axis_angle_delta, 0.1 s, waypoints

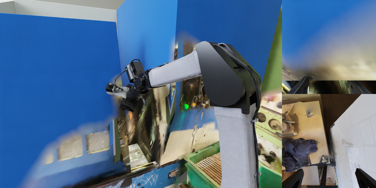R 271 -353 327, 48 -1 -88, 0 -100 2, 92. L -184 810 223, -23 79 -57, 40 61 69, 69. Camera -262 179 450, 23 93 -28, 97 -24 0

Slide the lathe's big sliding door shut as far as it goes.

right position: 0.0 0.0 0.0
left position: -2.8 1.9 3.2; rotation: 0.85 0.53 -0.09 6.9; gripper: 7.0
